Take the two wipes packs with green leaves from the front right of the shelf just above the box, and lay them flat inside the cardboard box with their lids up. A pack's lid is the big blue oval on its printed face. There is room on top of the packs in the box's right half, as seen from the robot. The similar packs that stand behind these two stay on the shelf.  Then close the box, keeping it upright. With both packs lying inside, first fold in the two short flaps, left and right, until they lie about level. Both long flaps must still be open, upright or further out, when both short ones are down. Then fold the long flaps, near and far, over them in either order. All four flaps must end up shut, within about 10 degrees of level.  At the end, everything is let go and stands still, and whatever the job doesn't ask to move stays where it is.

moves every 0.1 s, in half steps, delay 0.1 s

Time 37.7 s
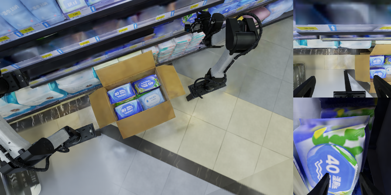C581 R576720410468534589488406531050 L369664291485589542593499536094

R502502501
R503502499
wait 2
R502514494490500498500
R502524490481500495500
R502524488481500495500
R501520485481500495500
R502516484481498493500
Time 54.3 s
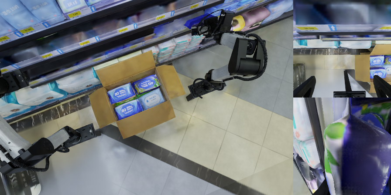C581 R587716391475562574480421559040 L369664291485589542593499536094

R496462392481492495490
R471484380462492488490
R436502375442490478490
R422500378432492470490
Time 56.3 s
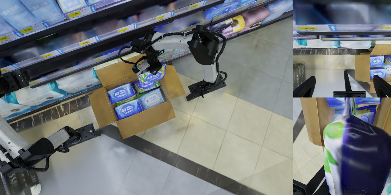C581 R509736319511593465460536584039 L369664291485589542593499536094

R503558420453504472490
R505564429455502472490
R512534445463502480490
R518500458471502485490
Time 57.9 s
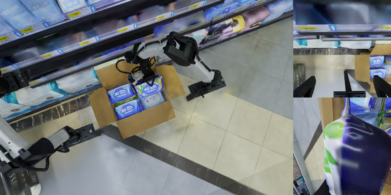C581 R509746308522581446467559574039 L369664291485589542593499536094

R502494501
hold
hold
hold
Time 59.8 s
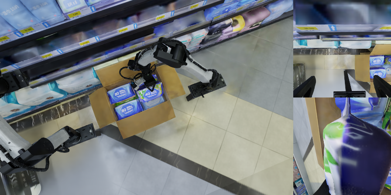C581 R510768304520579442466561572039 L369664291485589542593499536094

R526568478497504492490
R529562479497504490490
R529558481497504490490
R529558481498504489490
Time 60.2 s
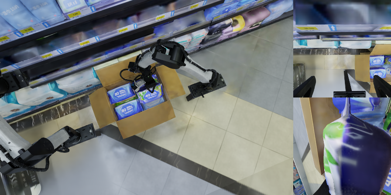C581 R510771303520579442466561571039 L369664291485589542593499536094

R531560480496504488490
R534560479496504488490
R532560478496504488490
R529554481498504489490
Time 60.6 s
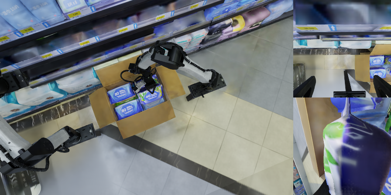C581 R511774302522579442466562571039 L369664291485589542593499536094

R528548483497504490490
R527544485497504490490
R526542487497504490490
R528542487497504490490
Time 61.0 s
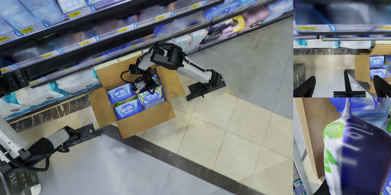C581 R511775301521579442466562571039 L369664291485589542593499536094

R528540487498504489490
R528536487497504490490
R518522492498502493490
R506508496
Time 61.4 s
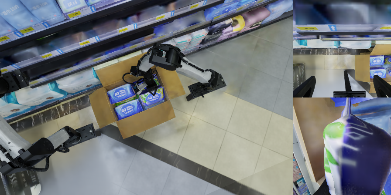C581 R515780300525577441470564571039 L369664291485589542593499536094

R496500500
R496498500
hold
hold
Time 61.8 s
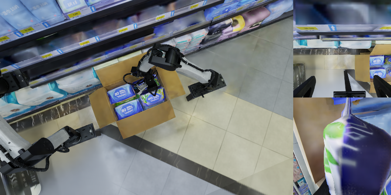C581 R515780300524577441470564571039 L369664291485589542593499536094

hold
R489510513513502505537 L506536500499514502460
R480520525524502509537 L513572501497526503460
R478526530532502512523 L522604493493534502460
R477528538539500515500 L524604494497538501460
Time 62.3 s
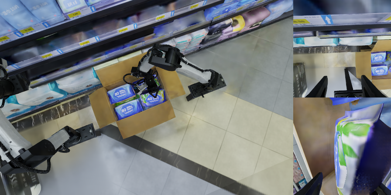C581 R515781299523578442472562573075 L371676289490593536596499530045

R480510542542498514500 L525598497499538502460
R479490545542496514500 L522598498501538503474
R478454547540496513500 L522600500502538501491
R480428548537496514500 L525602501502538501500
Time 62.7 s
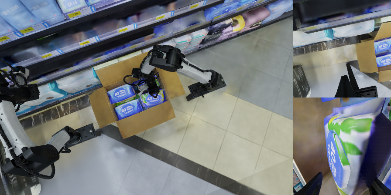C581 R515781301521585451471553580075 L376695285499595531599497513000

R478414552539496515500 L528602504507540498500
R481412555539496515500 L529600507510540495500
R498420568549502517500 L533598510518542492500
R513426580555506519500 L536598513521544489500
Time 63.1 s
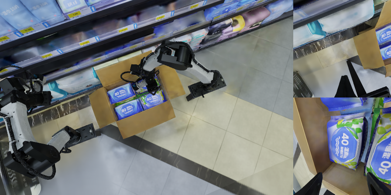C581 R512767305513591460468542585075 L381714282508596527600493496000

R542426597567514526500 L539600515527544485500
R549426615578520538500 L539604517530546482500
R555432619575524545500 L540604517536546479500
R548436621567526553500 L542604518540546479500
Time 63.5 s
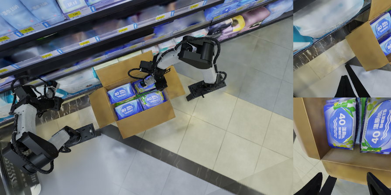C581 R527754311504598481470520593075 L387733281524592531596483477000

R532458613547524563500 L545602517543546478500
R528476602527522570500 L545602517543546476500
R528502596508518576500 L549600512542546473500
R529516588492512583500 L550600508542544473500
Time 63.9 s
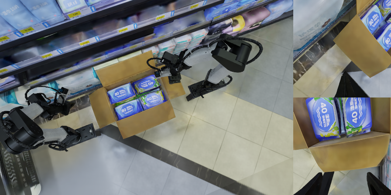C581 R544753323474596486490511599075 L396755279547582533584471454000

R537528578483512584500 L558600494534538468500
R545534568482510581500 L564600484523530462500
R560550572480522569500 L540560496521520474500
R571560583480532559500 L518520509520510486500
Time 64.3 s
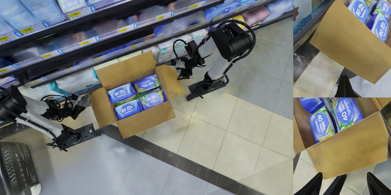C581 R555760328444579474507535593075 L404772275564572528571460443000

R545542579500518540500 L508490512518504492500
R520518544513498522500 L513486505510500491500
R499496504516484508500 L515486499506500489500
R499498485507486503500 L519486496502498488500
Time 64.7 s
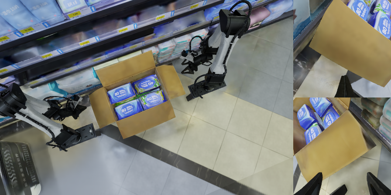C581 R560765340428567481512539591075 L403772277563571532570465438000

R505502491507490498500 L515488495502498490500
R507504494506492496500 L513490494499498491500
R507506494504496495500 L512494492497500492500
R508506497 L512496492496500494500
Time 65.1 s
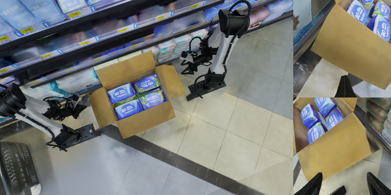C581 R560765339427566480508537592075 L403771278565568535570465438000

R506506500 L510498491495500496500
R506506507504498495500 L507500492
R506506507 L505500493
R506506507 L505500493
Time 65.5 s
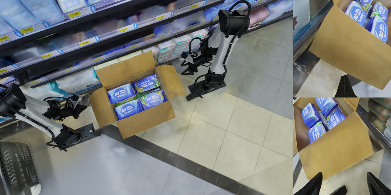C581 R560765338428566479507538592075 L404770277566567534570464438000

R505504504 L504500495
R502502505 L501502496
hold
R500500504
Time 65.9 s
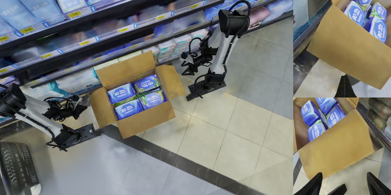C581 R561765338429567478507537592075 L404770277566567534569463438000

hold
hold
R507528505503498508460 L493530495504504495500
R514558508505494515460 L488558491511506489500
R518586513501498520460 L476582495514504486500
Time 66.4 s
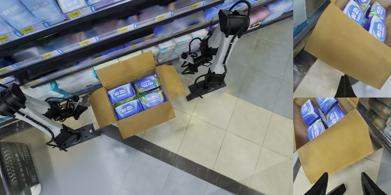C581 R562770338428565478506538593031 L404776274570564533567458439000

R517594517499502521464 L467586507519500490500
R495586518502506518474 L481578523519498494500
R475576514503510516500 L501570530516494497500
R447562504503510514500 L525560542513494501500
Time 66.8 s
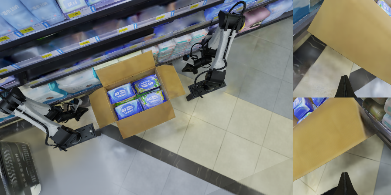C581 R564784342425563480505536593000 L402789275572559537566458438000

R429556496502512511500 L534558558513492505500
R419548482496510511500 L548552554511496504500
R419542465489510511500 L558548545508496501500
R447490460484510509500 L539492521503496497500
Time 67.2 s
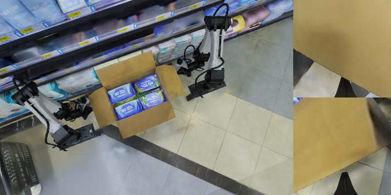C581 R554793338425562478502535594000 L413798278573559534564457436000

R470440465483510506500 L515438506501496496500
R480404484485512507500 L491400514505492498500
R474386495488512510500 L482382532510492502500
R460380487484512515500 L498378533510494497500
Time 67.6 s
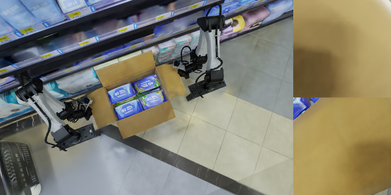C581 R551782336426564480505535594000 L414786278572561535566457439000

R454380474479510516500 L514380531505494493500
R452386469477512510500 L526384527501494492500
R452392475478514507500 L530386528498492493500
R444402479480516501500 L535390537497488497500
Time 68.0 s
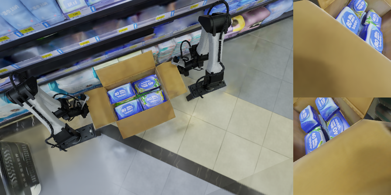C581 R545765333425563480505536593000 L418768280572560534566456439000

R435410484484518498500 L538396546496484499500
R420432485488520491500 L549412557496482505500
R412452488494522483500 L554428572499480515500
R405482485500520478500 L566456579500482523500
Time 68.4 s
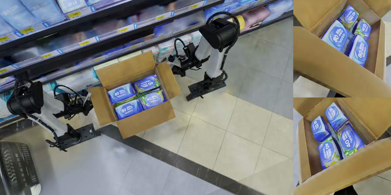C581 R535754326428565477505539592000 L428756282571563531566453441000

R401498490505522476500 L573474583499480530500
R401518495509520476500 L574498588503480531500
R395524505513518477500 L575508597507482533500
R404540506514516480500 L570520603512484530500
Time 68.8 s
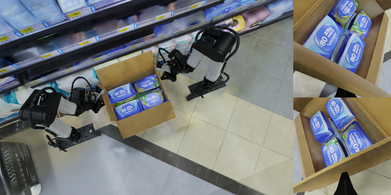C581 R521756319438575478509534593000 L443757284562576521571458443000

R418558501511514476500 L568536596510486530500
R441566499509514476500 L554546578509488527500
R451566501509512478500 L545546566508490524500
R464558505507510481500 L533540560510492519500
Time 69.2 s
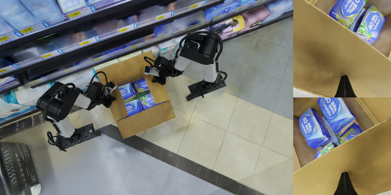C581 R510765316449584482512528595000 L454767291549586517575468443000

R469554508507510488500 L527534557512492513500
R477550509505508491500 L521530551514494509500
R481550506505508493500 L518528548514494508500
R488538504503506493500 L513518539515496506500
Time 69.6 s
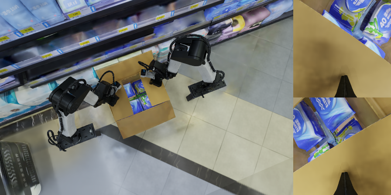C581 R509772315455588484515525596000 L456774292544589514577471444000

R494528504500504494500 L509508533514496503500
R509482510500506496500 L494470521511498504500
R529446513500506494500 L479438511509500504500
R530412516504510501500 L470408517518506503500
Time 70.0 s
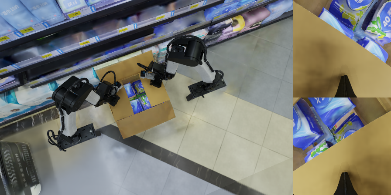C581 R512769315457589484516525595000 L454771290542590511578471444000

R519392522510514512500 L471386532531514497500
R522414500517522522500 L471394555550528493500
R531438475525530524500 L465410557560540493500
R551466440526536527500 L457434557573552493500
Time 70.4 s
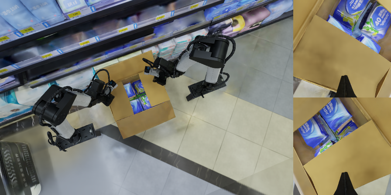C581 R520757310451587493519519596000 L446759293545587520571479433000

R545468425530542535500 L453444561584562493500
R548470429532546540500 L452448570593568492500
R548470435534550545500 L453444578600572491500
R538466405527532547500 L453450574601572493500
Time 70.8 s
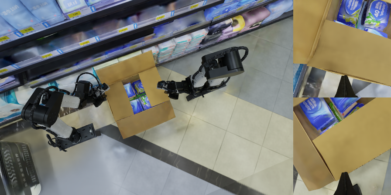C581 R535758293448585506517503598000 L436757296553579530555495417000

R530466377519514546500 L448462559596574496500
R513476426511518534500 L437470559586560498500
R493482485505528527500 L426472572580546498500
R485488535506534519500 L450472564564534501500
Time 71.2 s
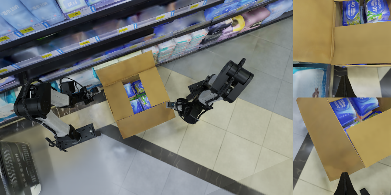C581 R540755274435576509514501599000 L421756303564565542534525409000

R490492533508524514500 L481472544546526502500
R490492522505516510500 L507476522529520502500
R488492515505514510500 L508480518521514501500
R488494508503510510500 L505482521517508500500
